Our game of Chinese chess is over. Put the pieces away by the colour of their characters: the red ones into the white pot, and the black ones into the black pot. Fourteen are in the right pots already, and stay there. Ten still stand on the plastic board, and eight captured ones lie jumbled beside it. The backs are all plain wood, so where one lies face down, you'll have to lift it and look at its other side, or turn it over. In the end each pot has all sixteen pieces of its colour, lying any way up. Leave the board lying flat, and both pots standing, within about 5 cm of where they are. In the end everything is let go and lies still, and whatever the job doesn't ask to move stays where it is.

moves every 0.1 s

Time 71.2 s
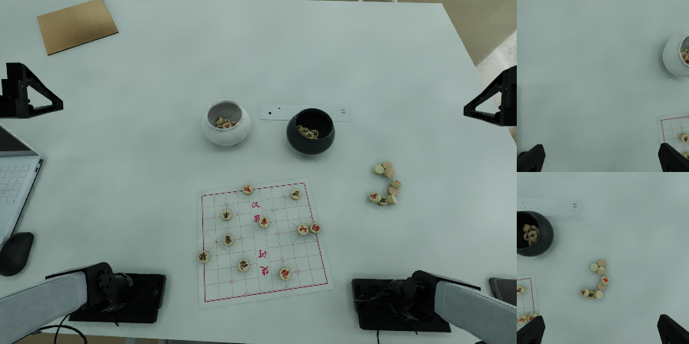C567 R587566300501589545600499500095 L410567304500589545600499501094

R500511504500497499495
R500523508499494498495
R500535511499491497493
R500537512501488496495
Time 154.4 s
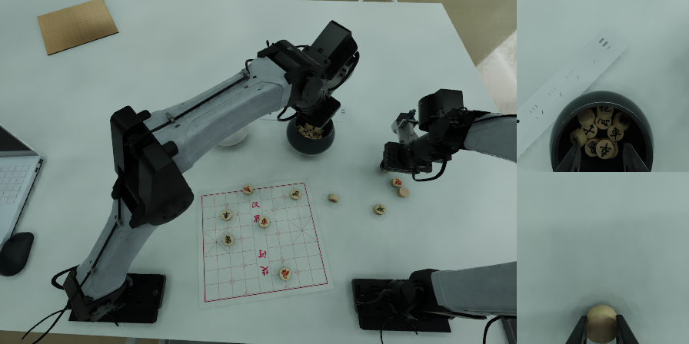C567 R587638310500598518599502486025 L535612335540584536568498427036

R478467494501494518490 L470472473493491491500
R475469493500492522490 L471476474492490489500
R473476490499491525490 L475481473492489487500
R470480488498490526490 L478483472492488485500
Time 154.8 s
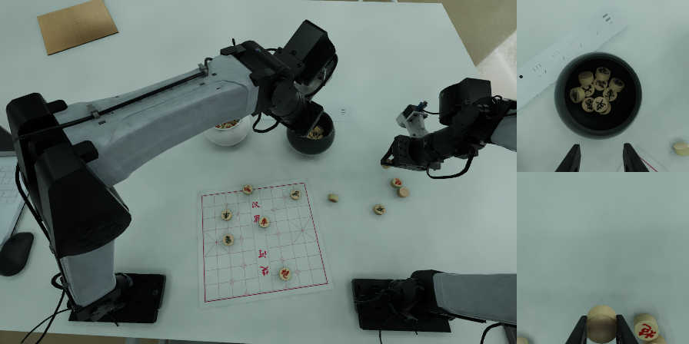C567 R582630309484597520598518491025 L525608326541585533574490433036

R468480488499489527490 L481487469491487485500
R468477489500489528490 L483488468491487484500
R469476491501490527490 L487490466491487484500
R469477491502490526490 L488494464491487484500
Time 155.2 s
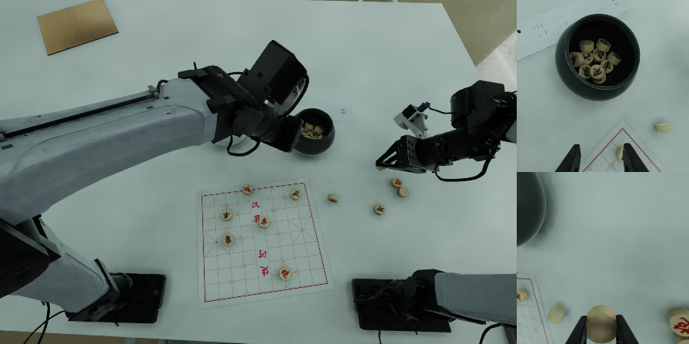C567 R574624305457589516590544500025 L515607314547583530581474448036

R471481491501491523490 L492497463490486484500
R473483492501492521490 L496501461490487484500
R477486494500494518490 L499504460490487484500
R480488495500495515490 L500507461490487484500
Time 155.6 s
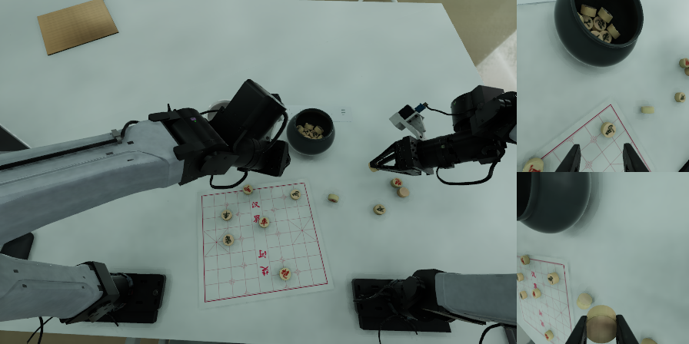C567 R567620303441580514581558507025 L510611301552580529583459463036

R483491496499496513490 L502509463490487484500
R485493496499497511490 L504511465490487484500
R486495496499498509490 L507513468491487485500
R487497496498499507490 L508514470492487486500
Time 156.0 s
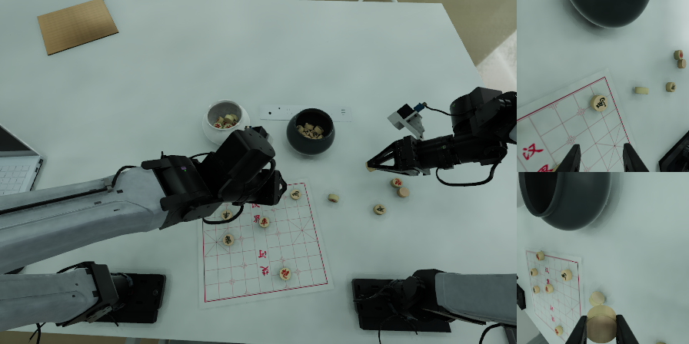C567 R565618302436575514577564509025 L509618288558577526582447478036

R488499496498499505490 L509512477493488487500
R488499495498499504490 L508510482495489489500
R490499496498499504490 L508507488496491490500
R492498498499500504490 L508506490498492491500
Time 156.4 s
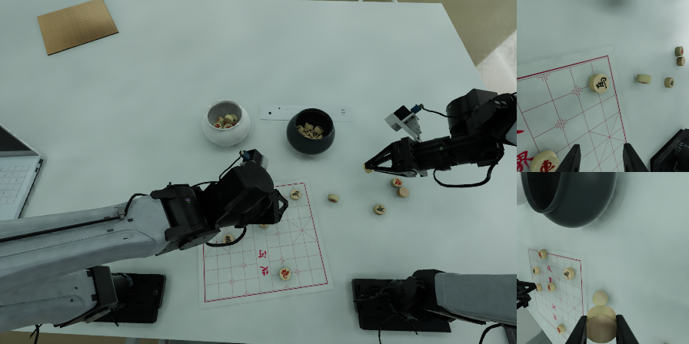C567 R563618301435575512576565509025 L511624280561574526578439489036

R493498499499500504490 L506502494499494493500
R493498499499500503490 L505503495499495495500
R494498499499500503490 L504504496499496496500
R495499499 L502505496499497498500
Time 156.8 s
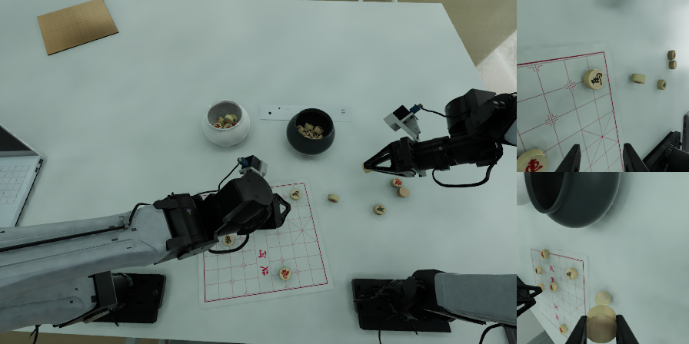C567 R562618301434574512575566509025 L512624279565571528575434494036

R497499499 L501508495
R498500499 L501510494499498499500
L500510494
L499512494
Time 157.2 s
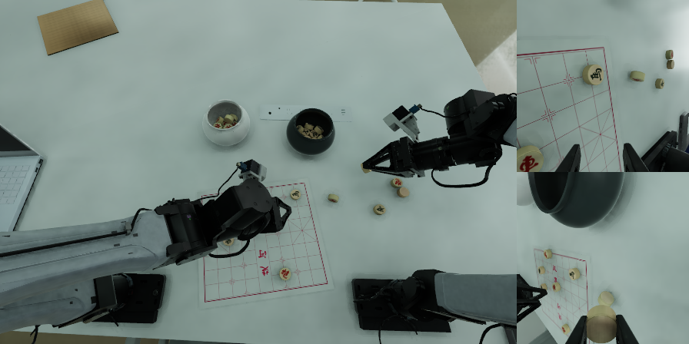C567 R562618301433573512574567509025 L512625277566570528574432495036

L500512496
L500513495
L500514495
L499512496
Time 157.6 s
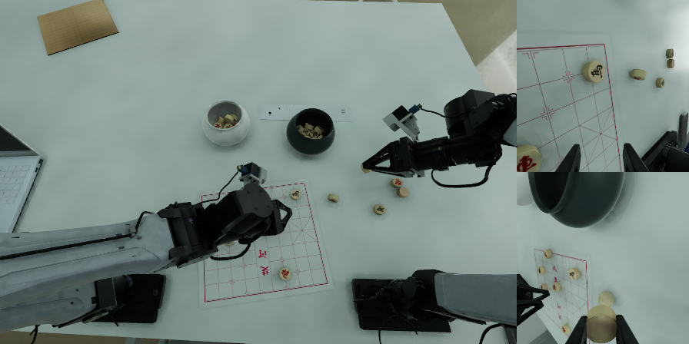C567 R562618301433573512574567509025 L513626276566569529573432496036

L499510497
L498509498
L497510498
L497510498500500503500
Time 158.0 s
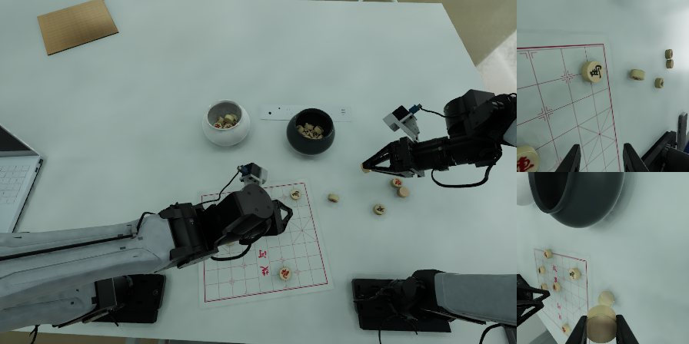C567 R562618301433573512574567509025 L513626276567569529573431496036

L497510498500500503500
L498508498
L498505499
L499502499
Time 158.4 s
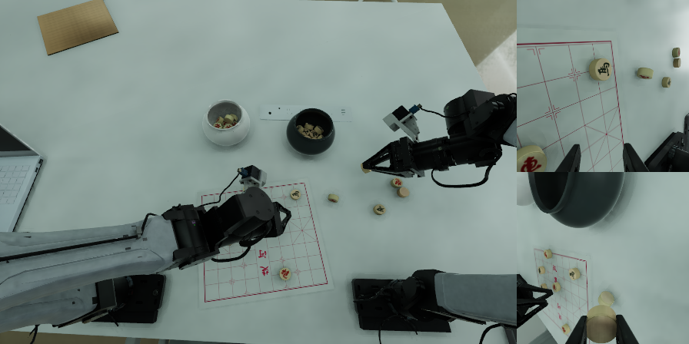C567 R562618301433573512574567509025 L513629276565570529574433496036

hold
hold
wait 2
R493497508502499497490 L496487501502504503500
R487494517504498493490 L492475501504508507500
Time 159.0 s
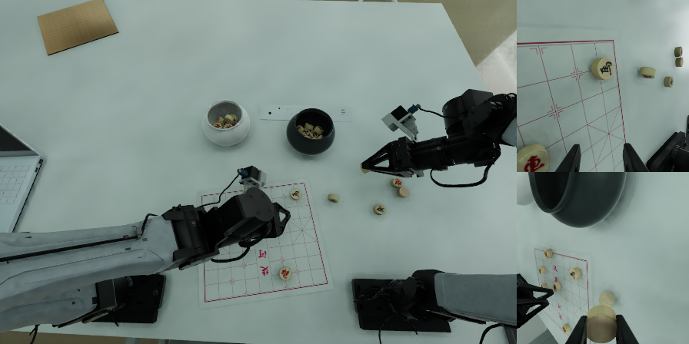C567 R560618301433573511574567509025 L512629275563572528576435495036

R482491527508498488490 L488461502506514510500
R484487536512499485490 L488447503508518511500
R493487533512501487490 L488459503506514510500
R493487536513502485490 L480469499506516514500
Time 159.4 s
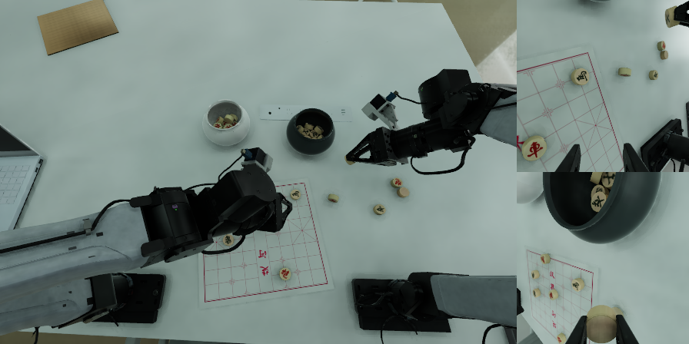C567 R552616306440579511580558517025 L511615277562574527578442479036

R491488539514501483490 L474475496506518517500
R486487544517500480490 L469469499507520518500
R484487548518499479490 L469461502508522517500
R486491549518500478490 L463469502509523517500
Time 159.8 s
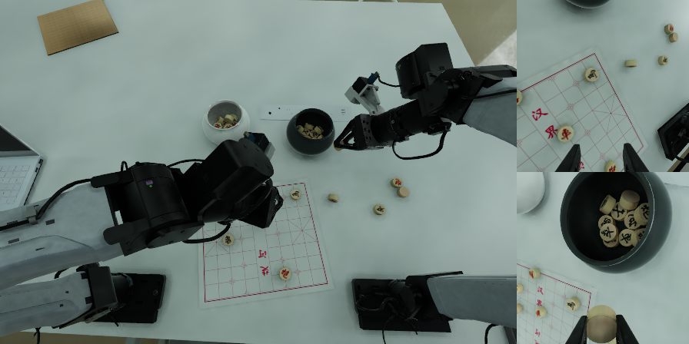C567 R545613315453586519587541529025 L505606279554581524582457461036

R488495550517501478490 L456481500508523518500
R490497547516502480490 L453502498508523519505
R491497546516502481490 L457513497508523519505
R493497543515503484490 L465523497508524517500
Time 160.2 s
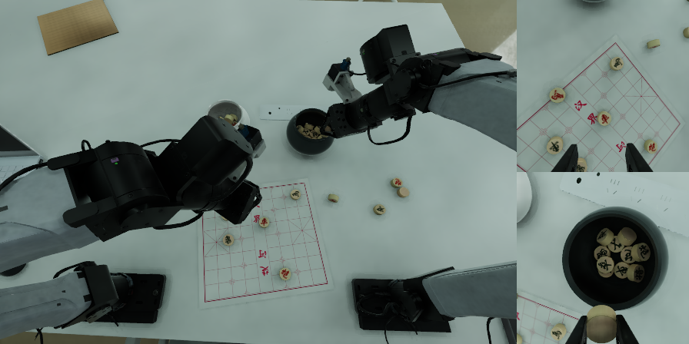C567 R539613324468591527591521536025 L493607281543587522578476442040

R493496541514503486490 L468532497508524517500
R495496537512503489490 L472534498508522516500
R496496534511503491490 L478532501509520514500
R496496531510502492490 L485528503509516510505
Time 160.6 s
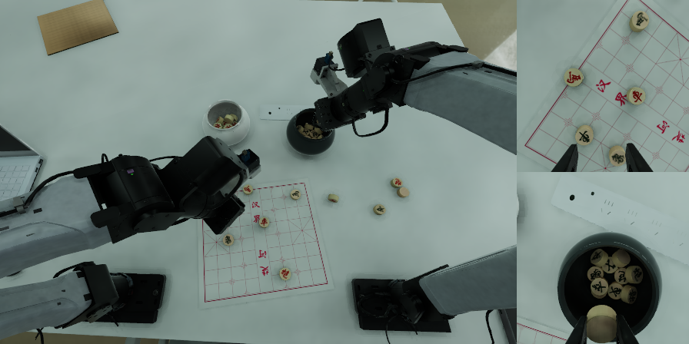C567 R535614330477592533592509538025 L485619279532593520567492426042

R496496528510502493490 L489526504508513508505
R497495524509502495490 L494515505505509505500
R498495523508502497490 L497511504503506502500
R498495524508502497490 L498510503502503501500
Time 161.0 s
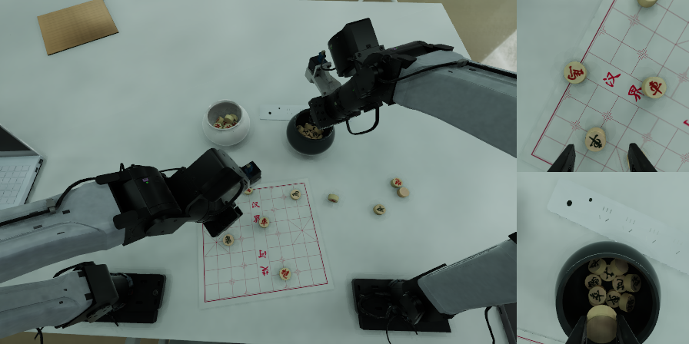C567 R534615333481592535592505539025 L483625279529593521560500420045

R498495523507502498490 L496509502
R497495521507502498490 L496510501499500502500
R497495520507502499490 L497509501
R497494520507502499490 L497507500
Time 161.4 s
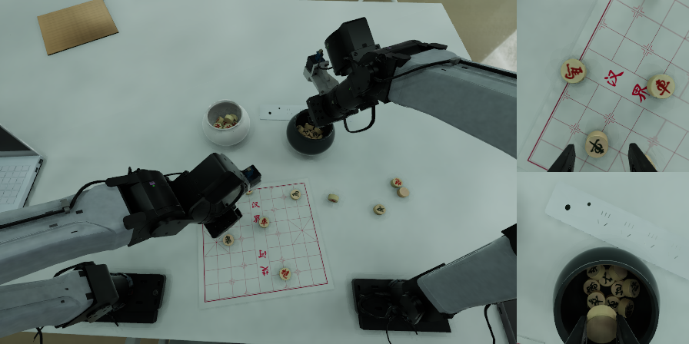C567 R534615334482592536592503539025 L482629279528594521559501419045

R497494520506502499490 L496508499498500502500
R497495520506502499490 L496507500
R497495519506502499490 L497506500
R498496517505502499490 L496506500498500502500
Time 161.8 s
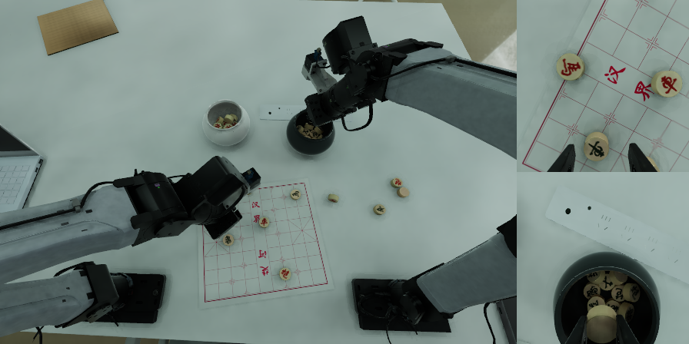C567 R533615335482592536592503539025 L482631279526594520559501419045

R499495516506502499490 L496505500
R499494516506502499490 L496506499
R500494515506502499490 L496505499498500502500
R500494515506502499490 L496504499
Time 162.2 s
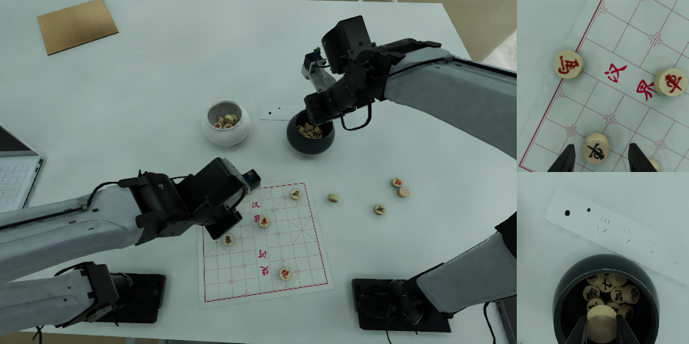C567 R533615336482591537592502539025 L481633278525595519559501419045

R500495514505502500490 L496502500
R499497510503502500490 L497500500
R500498506 L497499500
R500500502 L497499500
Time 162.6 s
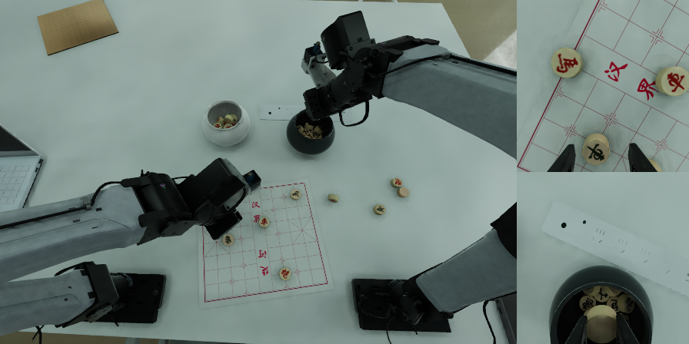C567 R533614340483590541593500538025 L481633278525595519559501419045

L497499500
L497499500
L497499500
L498499500
